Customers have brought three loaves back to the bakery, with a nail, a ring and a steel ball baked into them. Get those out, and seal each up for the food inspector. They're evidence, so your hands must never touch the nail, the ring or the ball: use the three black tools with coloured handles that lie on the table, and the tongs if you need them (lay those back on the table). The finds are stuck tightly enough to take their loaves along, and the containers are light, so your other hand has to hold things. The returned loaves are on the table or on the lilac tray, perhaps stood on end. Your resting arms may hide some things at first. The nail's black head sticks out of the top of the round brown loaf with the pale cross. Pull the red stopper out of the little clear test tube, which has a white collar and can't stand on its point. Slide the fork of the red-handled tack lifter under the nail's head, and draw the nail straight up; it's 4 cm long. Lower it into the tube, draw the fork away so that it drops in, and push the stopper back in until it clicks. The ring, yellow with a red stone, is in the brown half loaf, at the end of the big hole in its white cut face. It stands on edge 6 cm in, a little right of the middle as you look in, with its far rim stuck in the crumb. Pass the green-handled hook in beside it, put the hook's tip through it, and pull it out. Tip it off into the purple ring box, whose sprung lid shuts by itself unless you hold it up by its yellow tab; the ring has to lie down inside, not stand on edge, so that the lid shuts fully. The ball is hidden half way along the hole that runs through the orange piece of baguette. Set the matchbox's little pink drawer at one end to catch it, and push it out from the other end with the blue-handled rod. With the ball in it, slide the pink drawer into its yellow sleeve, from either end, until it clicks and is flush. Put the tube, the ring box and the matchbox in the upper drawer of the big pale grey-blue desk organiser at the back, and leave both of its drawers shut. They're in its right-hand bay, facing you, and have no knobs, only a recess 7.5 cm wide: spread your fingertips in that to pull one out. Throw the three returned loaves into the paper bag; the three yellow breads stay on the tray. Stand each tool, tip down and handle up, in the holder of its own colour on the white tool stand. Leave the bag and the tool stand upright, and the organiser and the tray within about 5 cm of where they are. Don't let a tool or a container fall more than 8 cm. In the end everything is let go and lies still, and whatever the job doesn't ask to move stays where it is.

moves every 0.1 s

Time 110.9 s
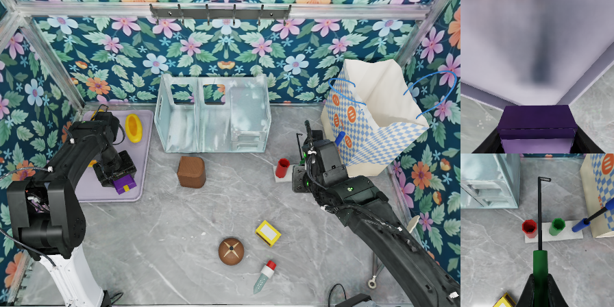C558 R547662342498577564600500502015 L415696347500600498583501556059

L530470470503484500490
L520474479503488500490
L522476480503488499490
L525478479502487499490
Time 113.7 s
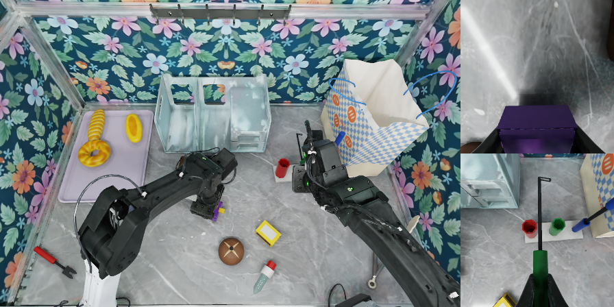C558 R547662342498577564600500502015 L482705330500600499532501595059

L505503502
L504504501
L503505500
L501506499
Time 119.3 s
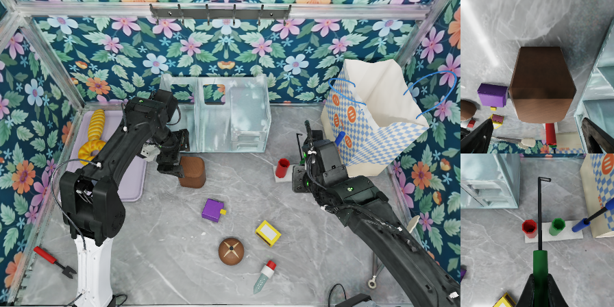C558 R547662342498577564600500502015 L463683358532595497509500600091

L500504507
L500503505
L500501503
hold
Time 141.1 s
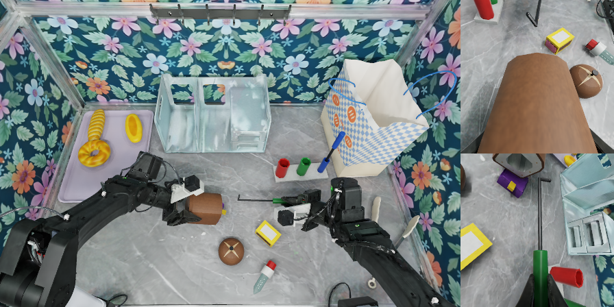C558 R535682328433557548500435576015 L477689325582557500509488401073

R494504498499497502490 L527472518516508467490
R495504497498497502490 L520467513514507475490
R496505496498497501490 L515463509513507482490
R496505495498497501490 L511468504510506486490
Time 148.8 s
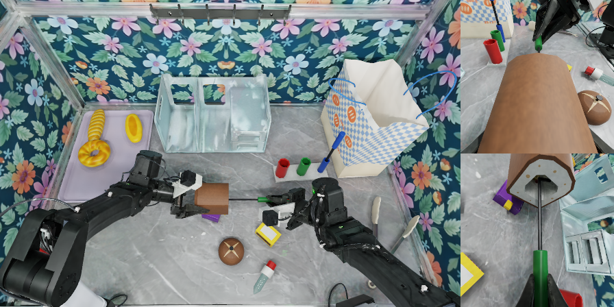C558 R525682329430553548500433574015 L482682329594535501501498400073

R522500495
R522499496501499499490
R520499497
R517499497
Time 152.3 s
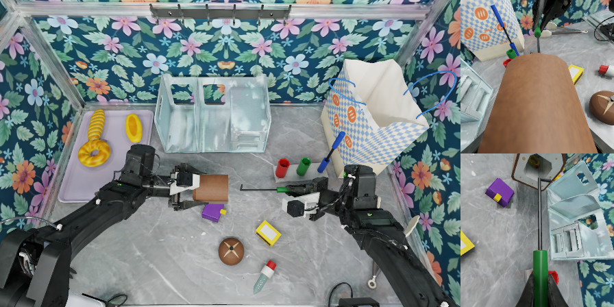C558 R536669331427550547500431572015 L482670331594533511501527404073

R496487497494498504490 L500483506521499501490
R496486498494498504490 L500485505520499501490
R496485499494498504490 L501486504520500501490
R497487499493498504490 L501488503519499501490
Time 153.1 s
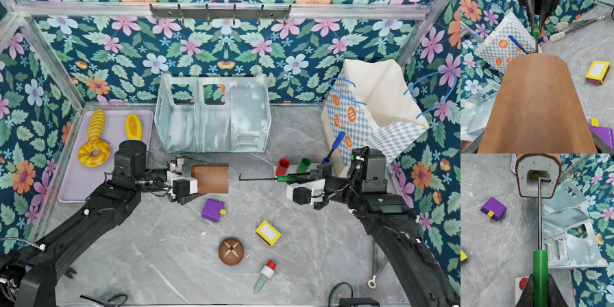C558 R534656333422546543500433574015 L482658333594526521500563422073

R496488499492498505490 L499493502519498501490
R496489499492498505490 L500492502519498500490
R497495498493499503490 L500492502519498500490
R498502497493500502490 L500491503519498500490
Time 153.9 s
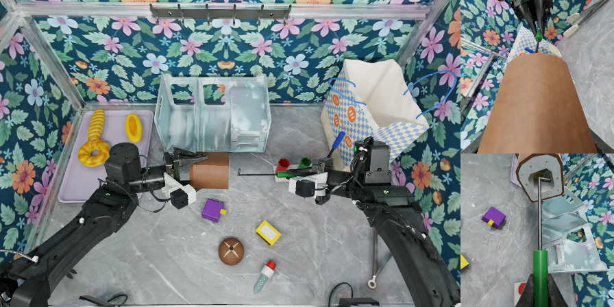C558 R533651333420545539501436577015 L482649334595516528500587451073

R499505499496500501490 L499492503519497500490
R499504500 L499492502518497500490
R500502499 L499495503513497500490
R500501500 L499496503513497500490
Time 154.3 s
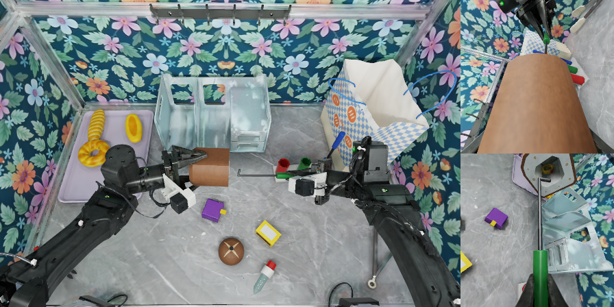C558 R533652333420546538502439579015 L482645334595511530500594465073

L499497502513497500490
L499499502510497500490
L499498502510498500490
L499496503512497500490
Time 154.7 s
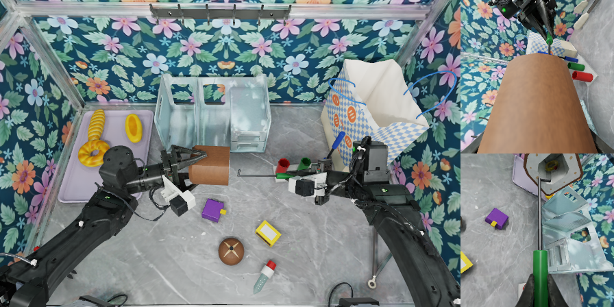C558 R533652333419546537502439579015 L483643334595508530500597476073

L499498502509497500490
L499501502506497500490
L499504502502497500490
L499505502500497500490
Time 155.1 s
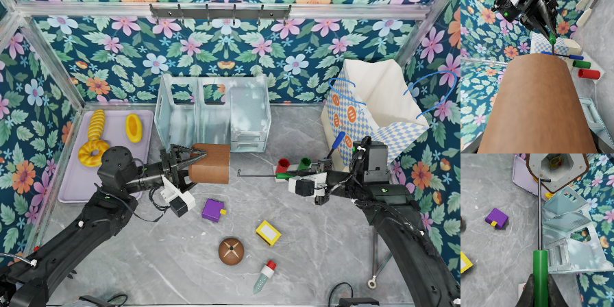C558 R533652333419546537502439579015 L483642334595506530500599483073

L499506502499497500490
L499506502499497500490
L499505502
L500503502
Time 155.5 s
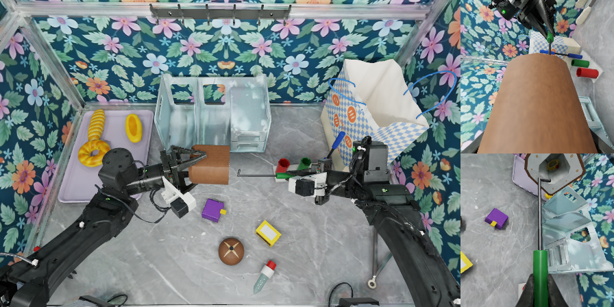C558 R533652333419546538502439579015 L482643334595506532500598482073

hold
hold
hold
hold
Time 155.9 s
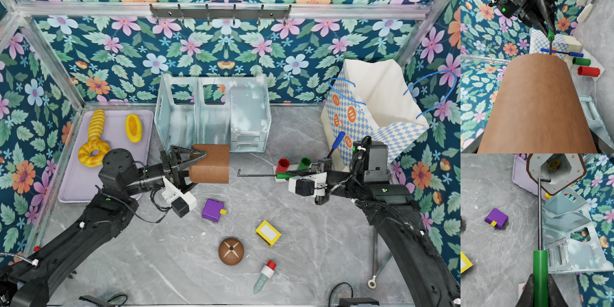C558 R533652333419546538502439579015 L482643335594506533500599483073

hold
R501501497493502497490
R502502493485504495490
R502500492480504493490
R502503491477505491490
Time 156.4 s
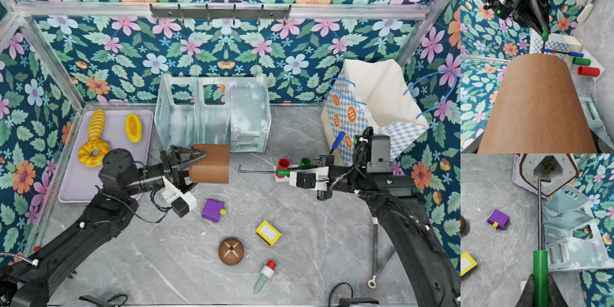C558 R534648334421550535502445584015 L482643335594506533500599483073

R500505489476505491490
R500506486475505491490
R500504487476504491490
R500501490477504491490
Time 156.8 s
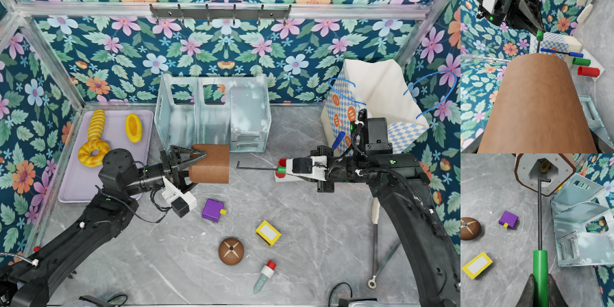C558 R533645333425560528502460592015 L482643335594506533500598482073

R498503491481503492490
R497505491484503493490
R495508490488502494490
R494508492492502496490
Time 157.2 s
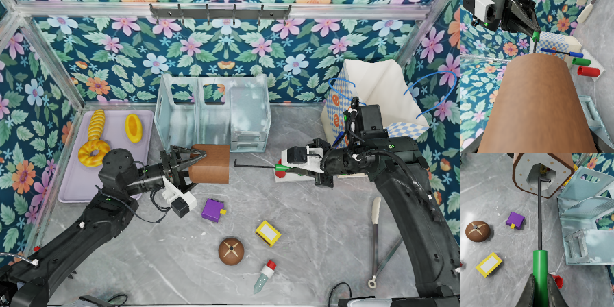C558 R531643333428566522501470595015 L482643335594506533500598482073

R496509493494502496490
R499509495495502496490
R500508496496501497490
R501508496497501497490
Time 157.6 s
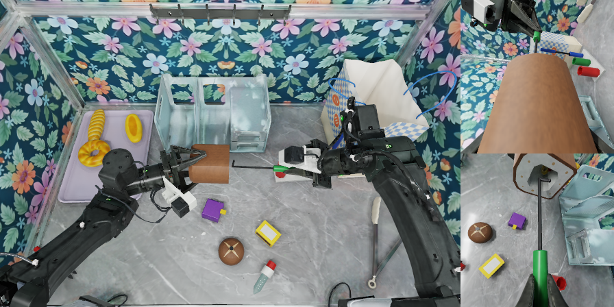C558 R530644333428566521502472596015 L482643335594506533500598482073

R501507496497501497490
R501507496497501497490
R500507495497500497490
R500506496498500498490
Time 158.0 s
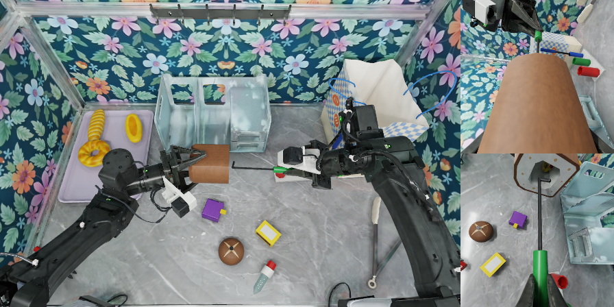C558 R530644332430568521502473596015 L482643335594506533500598482073

R500505497
R501503498
R501503498
R500501499
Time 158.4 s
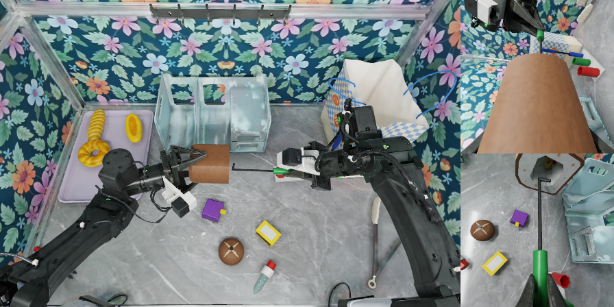C558 R530646332430569520502474597015 L482643335594506533500598482073

hold
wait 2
R497499499499500500490
R495499499497501500490
R492499499497501500490
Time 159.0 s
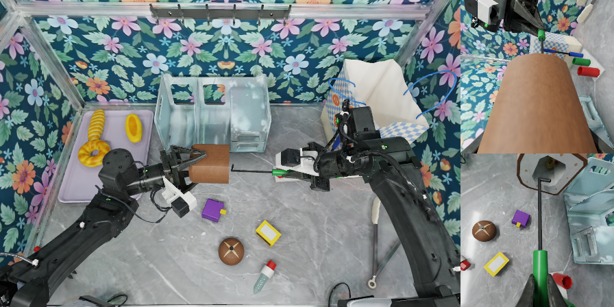C558 R530646331430569519502476597015 L482643335594506533500598482073

R491498500497501500490
R489498503
R487497506500502501490
R485497508
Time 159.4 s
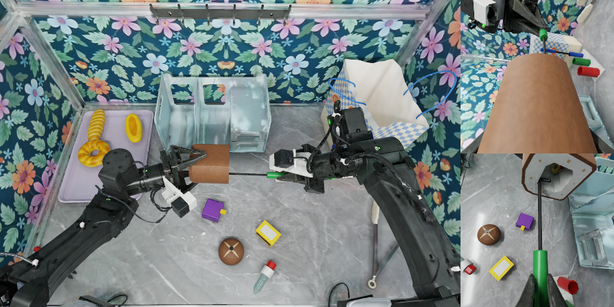C558 R526646330430570516502479598015 L482643335594506533500598482073

R484496509503502501490
R484497509503502500490
R485498509
R486499508
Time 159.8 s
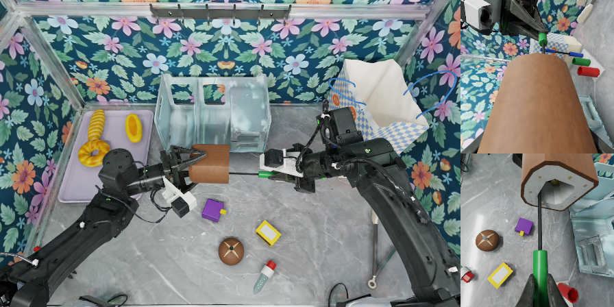C558 R521646330431570517502478598015 L482643335594506533500598482073

R486500508502501501490
R488500508
R489502508
R491503508
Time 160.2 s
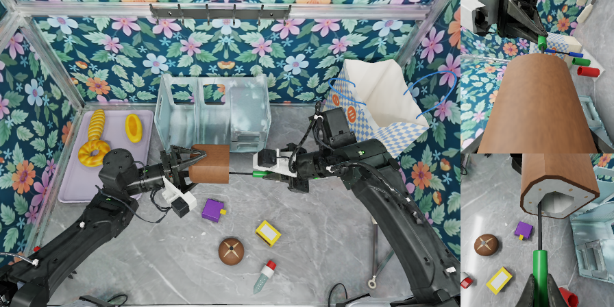C558 R518645330430570517502478597015 L482643335594506533500598482073

R492503507501500500490
R494502508
R496502508
R497501510
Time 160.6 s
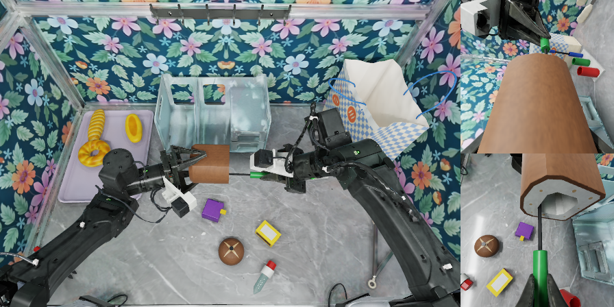C558 R517647330431570516502479598015 L482643335594506533500598482073

R497500511
R497500513
R498500515
R498498516
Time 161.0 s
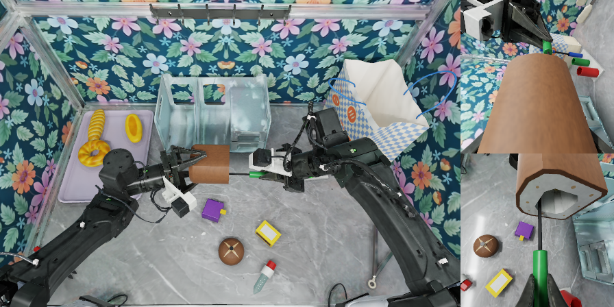C558 R516648331431571516502480598015 L482644335594506533500598482073

R499497516503500501490
R499495514503500501490 L500498500
R499495512503500501490 L500498500
R499494510503500501490 L500497500
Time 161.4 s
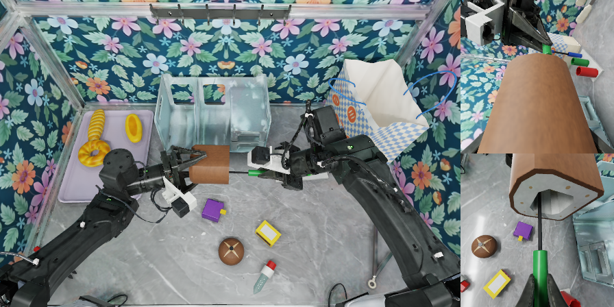C558 R516649332431571515502481598015 L482644335594506533500598482073

R500494510504500501490 L500497500
R500494509504500501490 L500497500
R500494509504500501490 L500498500
R500494509503500501490 L500498500
R500495507503500501490 L500498500
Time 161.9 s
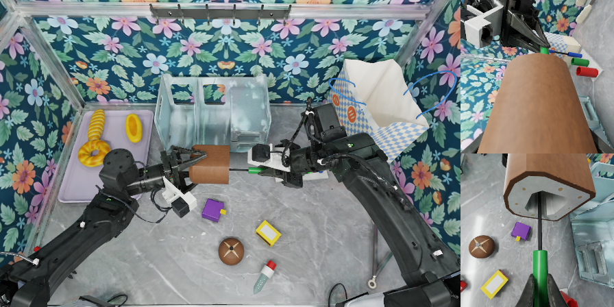C558 R516648334431570516502479598015 L482644335594506533500598482073

R499497504 L500498500
L500497500
L500498500
L500498500
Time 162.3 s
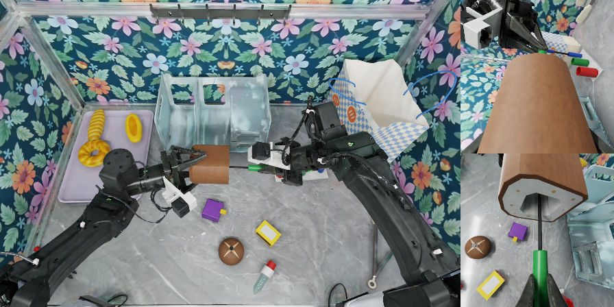C558 R516647335430570518502478597015 L482644335594506533500598482073

L500498500
L500498500
L500498500
L500498500
L500498500
L500498500
L500498500
L500498500
L500498500
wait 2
L500498500
hold
R500499503504499501490 L500495500509500499490
R499498507509499502490 L500491500517500499490
R499498507512499502490 L500494499521500499490
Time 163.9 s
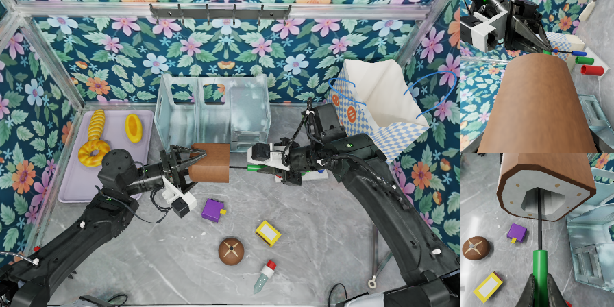C558 R515647335429568519501474597015 L482642335594503533500599489073

R501497507513499501490 L499500498521500499490
R502500506512500500490 L499504498520500499490
R502502506511501499490 L500506498519500500490
R503502505511502498490 L500507499519500500490
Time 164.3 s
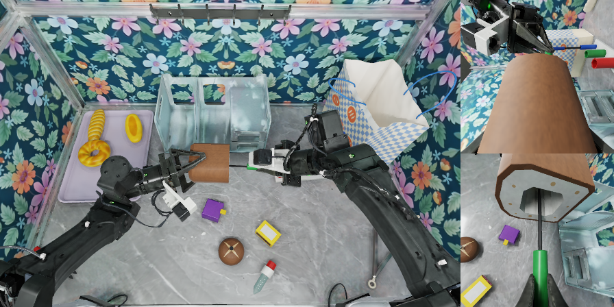C558 R515647336427563525501465594015 L482641334594497533501600507073

R503501505511502498490 L499506499519500500490
R504501506511502497490 L499507499519500500490
R503501506511502497490 L499508498518500500490
R503501506511502497490 L498509498518500500490
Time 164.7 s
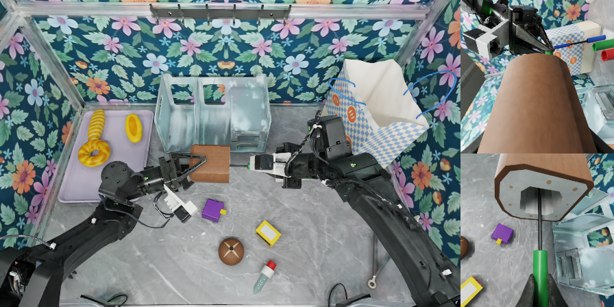C558 R515648336427561531502457590015 L483642334595491531501597524073

R503501505512503497490 L498509498518499500490
R503501505512503497490 L498509498518499500490
R502500506512503497490 L498509498518499501490
R502499507512502497490 L498510499517499501490
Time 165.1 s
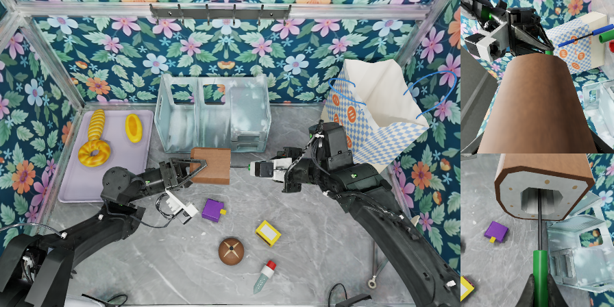C558 R516648336427558536502448586015 L483643334595486528501592540073

R502499507512502498490 L498511500516499501490
R502500507512503498490 L498514500514499501490
R502500507512503498490 L497516501513499501490
R502499506512503498490 L497516502512499501490
